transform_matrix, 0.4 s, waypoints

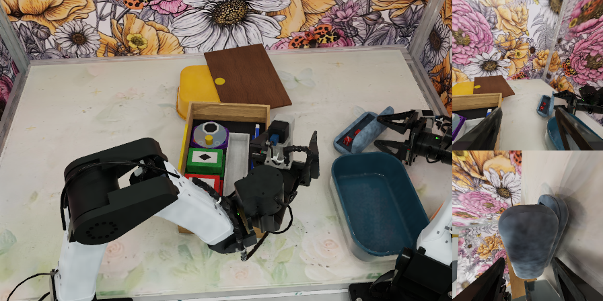R 381 -362 57, 62 76 -22, -18 -14 -97, 72. L 259 -112 211, 91 -40 8, -41 -90 17, 77. Camera -240 47 813, 61 -4 -79, -6 -100 0
right matrix: 0.766 -0.182 0.617 0.381 -0.641 -0.136 0.756 -0.362 -0.054 -0.974 -0.220 0.057; gripper: 0.072
left matrix: -0.003 -0.410 0.912 0.259 0.192 -0.895 -0.402 -0.112 0.981 0.174 0.081 0.211; gripper: 0.077

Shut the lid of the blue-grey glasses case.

right matrix: 0.766 -0.182 0.617 0.383 -0.641 -0.150 0.752 -0.362 -0.044 -0.972 -0.232 0.054; gripper: 0.073
left matrix: -0.003 -0.410 0.912 0.259 0.192 -0.895 -0.402 -0.113 0.981 0.174 0.082 0.211; gripper: 0.078
